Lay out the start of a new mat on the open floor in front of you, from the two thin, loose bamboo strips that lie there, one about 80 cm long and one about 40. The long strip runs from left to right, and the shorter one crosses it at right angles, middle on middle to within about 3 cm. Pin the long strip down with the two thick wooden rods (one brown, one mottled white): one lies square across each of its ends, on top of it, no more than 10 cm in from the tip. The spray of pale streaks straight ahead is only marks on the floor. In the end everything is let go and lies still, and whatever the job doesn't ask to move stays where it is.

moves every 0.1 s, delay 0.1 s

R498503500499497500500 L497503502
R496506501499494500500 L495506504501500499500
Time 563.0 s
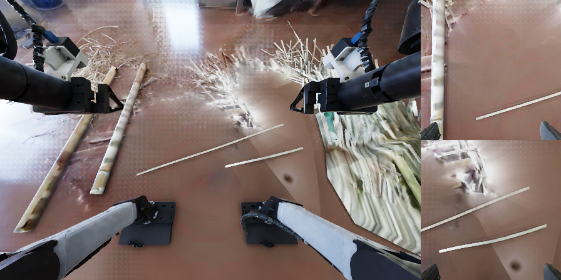C564 R567562305500590544600501499093 L428561305500589545600499502093

R490513502497487500492 L488514510501500498500
R485520503495481500492 L482519516502501496500
R480524504494475500489 L479522521504502496494
R477526506494471500493 L478524525505503495494
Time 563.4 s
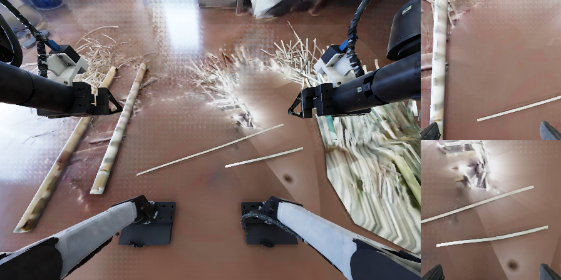C564 R566566304496592540600500509085 L424566306501590544600497505092

R475527506495470500490 L479524527506504495493
R475526506496469499493 L479522529507504495500
R475525507497469499490 L479522529508504495495
R476525507497469499493 L479522528508504495500
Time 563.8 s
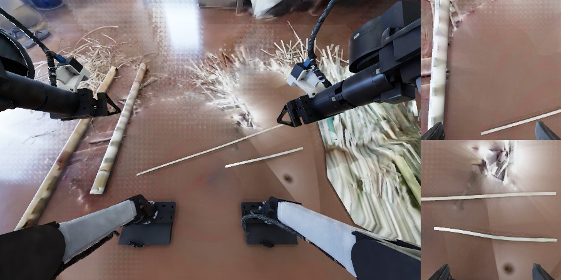C564 R560575305488595530594501535072 L416575312505589545599492506084

R476526507497469498490 L478522528508504495495
R476526506496469498493 L478522528508504495500
R476526506497469498490 L478523528508504495495
R477526505497469497493 L478523527507503495500
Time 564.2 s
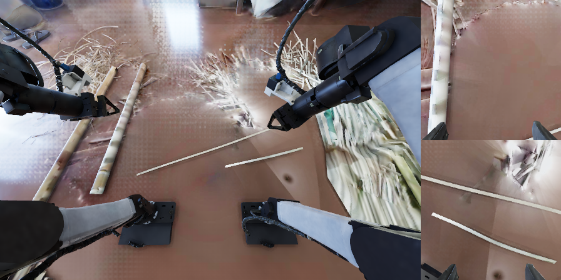C564 R554583307483597520579501561060 L408583319509587548599486505079

R477527504497470497490 L478523527507503495495
R478527504497470496493 L478523526507503495500
R480528504497470495490 L478523525507503495495
R481528503497470495493 L478523525507503495500
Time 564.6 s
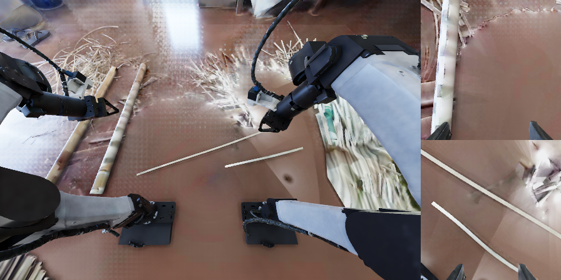C564 R547591308482598511558502581048 L400592326513585551598481505073

R481528502497470494492 L478523525507503495500
R481528502498470494495 L477522526508503495500
R482529502498470493500 L476519527508502495500
R483529502498471493500 L474515529509502496500
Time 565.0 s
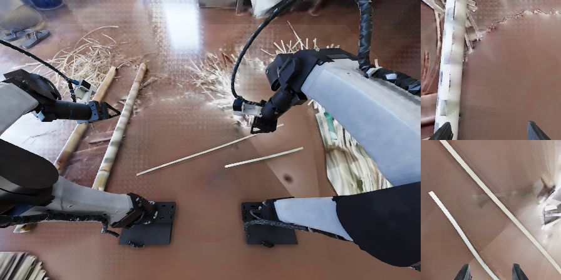C564 R541599310486599503532501595039 L394603331519583552597475505071

R483529502499471493500 L474514530509502496500
R483530502499471493500 L474515529509502496500
R484528501500472493500 L476516526508502496500
R486526501500474494500 L479514523508502496500
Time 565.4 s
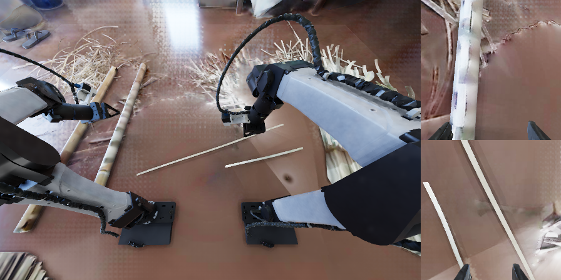C564 R535607311492600500505501600038 L386611339522580555595471505071

R489521501500478495500 L483510519507502497500
R491518500499482495500 L486506517507502497500
R493516499499485496500 L488504515506502497500
R494515497498487496500 L490503514506502497500
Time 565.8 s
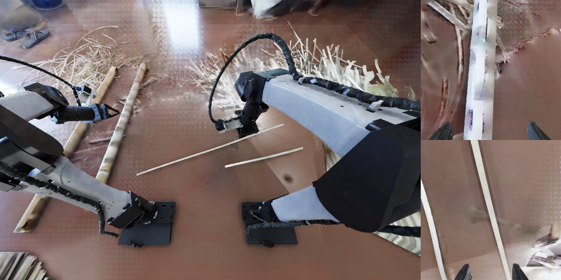C564 R532612313497600500484499599038 L380616343524578558595468505071

R495513496498489497500 L491503511505502498500
R495512496498491497500 L493503509505502498500
R496511495498492497500 L494501508504502498500
R496511495497493497500 L494501509504502498500
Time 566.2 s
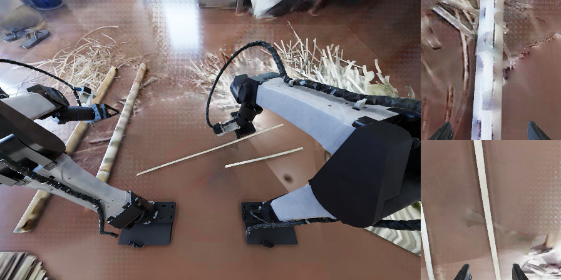C564 R530615314499600501475498597038 L378619346525577559594467504071

R497511494497492497500 L493502509504502498500
R497511494497493498500 L494503507504502498500
R498508494497495498500 L496502505503502498500
R499507494497496498500 L497499504503502498500
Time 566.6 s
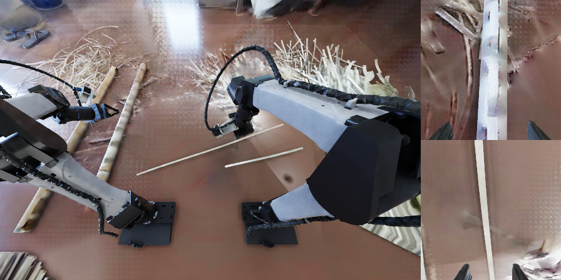C564 R529616314500600502469498595038 L377620347525576560594466504071

R499506493496497499500 L498497505503502498500
R499506493496498499500 L499497504503502498500
R499506493496498499500 L500499503503502498500
R499506493496498499500 L501501501502502498500
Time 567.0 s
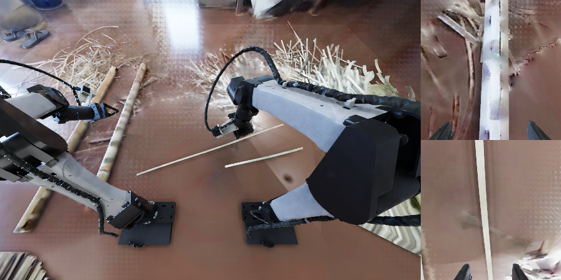C564 R529617314500600503468498595038 L376619348525575561594466503070

R499505493497498499500
R500503494497499499500
R501501495
R501500497
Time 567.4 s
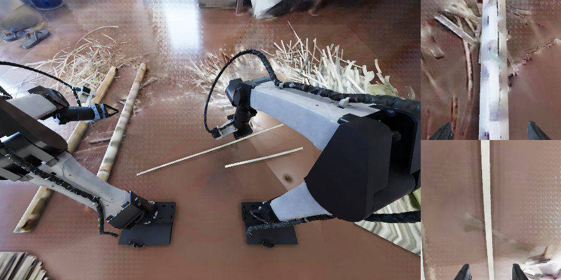C564 R529618313501600500467500594038 L376620348527574562593464501070

hold
hold
hold
hold
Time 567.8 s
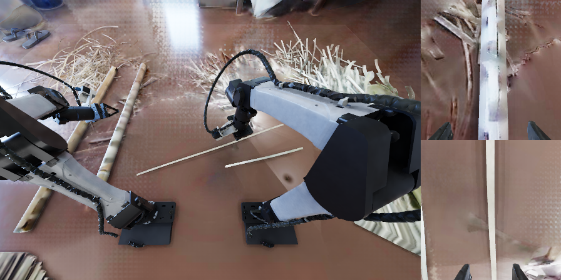C564 R529618312502600499467502594038 L376620348528574562593464501070

hold
R500510501 L504507506
R500520500 L508515513
R500533500 L512526521500501500500
R499541501501499501500 L515535527
R498532505503499501500 L514530523
R497527508504499502500 L510524521
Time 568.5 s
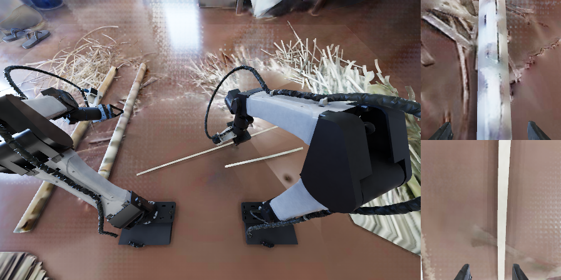C564 R530628310503600495466506594038 L379627353530573561593463499070

R496523511505500502500 L505519520500498502500
R496522509504500502500 L502516518500497503490
R497521507503500501500 L500517515499497502490
R498515506503500501462 L500515511499498502488
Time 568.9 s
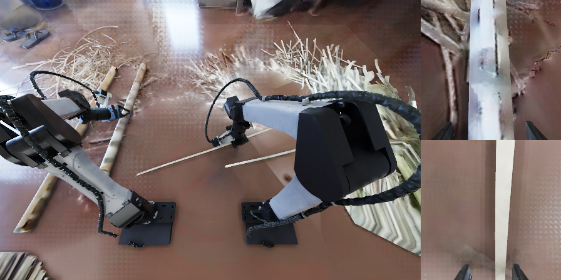C564 R530636310503600496466504594038 L382632358531573561593463498064

R498511506503500502462 L500517507499498502493
R498507504503500501484 L500521503498498501491
R499507501501500501493 L502524501497498501494
R499506501501500501493 L503526499496498500494
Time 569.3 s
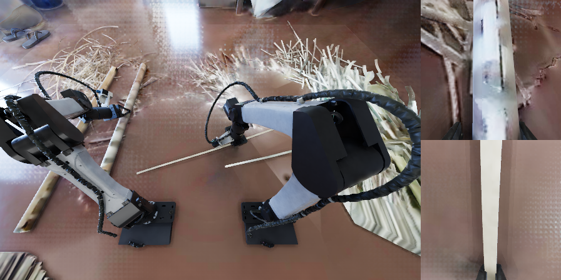C564 R529638311502600498466503594009 L381633360529572563593464497051

R499506501501500501493 L503528497496497500500
R499505500 L504528496495497500460
R499503501 L504527494494497500460
R500498500 L503527493493497500461
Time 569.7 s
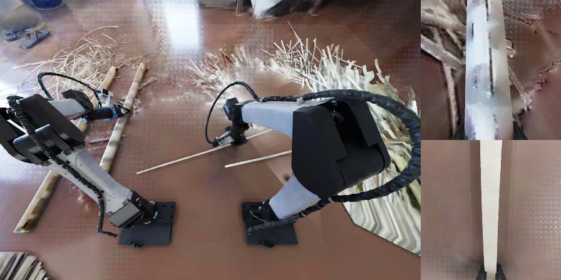C564 R529638311502600498466503594009 L381633362530570565593464496040

R499493500 L503527493493497500461
R499488501 L503519493493497500461
R499483502 L503512493493497500490
R499480502 L504496493494498500490
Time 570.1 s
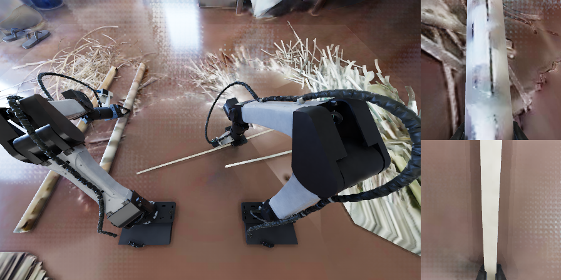C564 R529637311502600497466504594009 L381633362530570565593464496040

R498477505503500501493 L504481493494498500490
R498476506504500502493 L504470493494498500490
R498478505504500502493 L503459494494498500490
R498480504504500502493 L502452496497498501490
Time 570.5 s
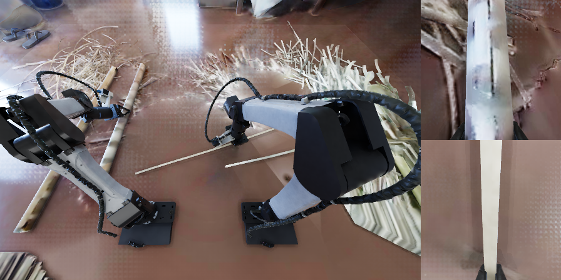C564 R529634311503600496466505594009 L381633360530573562593463499040

R498482504503500502493 L501445500
R498482505503500502493 L500440504503499503490
R497483506504500502493 L500438504504499503490
R497484506504500502493 L500438505505499504490
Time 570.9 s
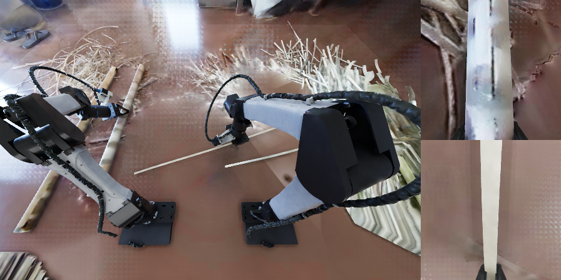C564 R530632310503600496466505594009 L382631359531576557592461502040

R498485506504500502493 L500439505507500504490
R497485506504500502493 L500440507507500504490
R497485506504500502493 L500439508508500504490
R498485506504500502493 L499438509509500505490
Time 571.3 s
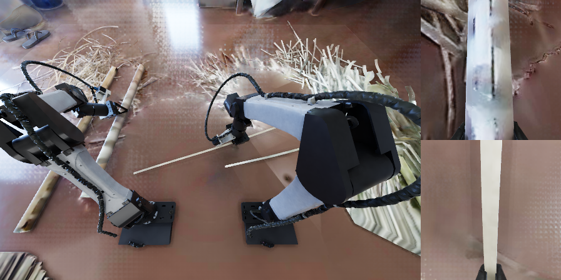C564 R530631310503600495466505594009 L382628358531578555592461504040

R497485506504500502493 L499438509510500505490
R497486506504500502493 L499440509510500505490
R497486506505500502493 L499441510510500505490
R498487506505500502493 L499442510511500505490
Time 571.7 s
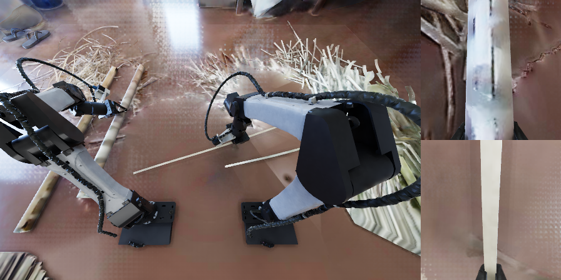C564 R530631310503600495466506594009 L382627357531578554592460504040

R498487506505500502493 L499443511511500505490
R498490505504500502493 L499443511511500505490
R498494504 L499443511511500505490
R499499502 L498445511511500505490
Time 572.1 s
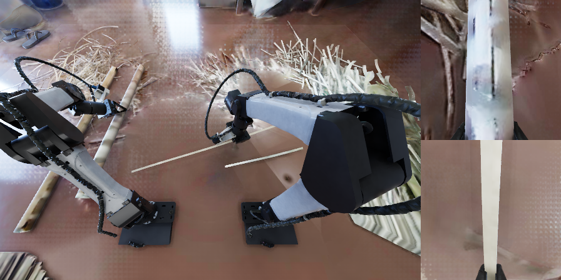C564 R529628312502600499466501594009 L382626357531579553592460505040

L498451512511501505490
L499463511510501505490
L500479507507501502490
L502494504503501500490
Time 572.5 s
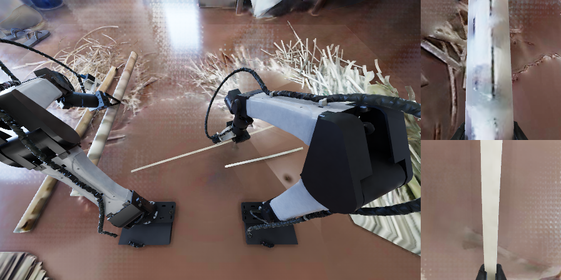C564 R529627312502600499466501594009 L381613359527576560594465502040

L501505502
L501508501
L501508500
R492500501500502500493 L501508500
R484500501500504500493 L500508500
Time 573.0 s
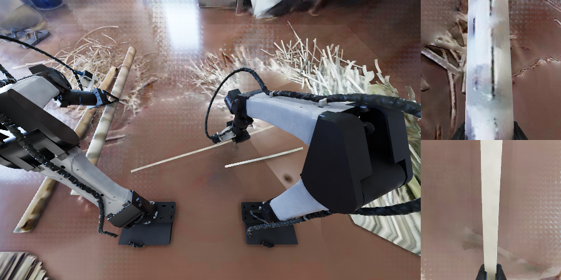C564 R529627312501600499466501594009 L381610360527575561594465501040

R470500501500507500493 L500508500
R460503500499510499493 L500508500
R458507499497512499493 L500508500
R459509497496515498493 L500508499
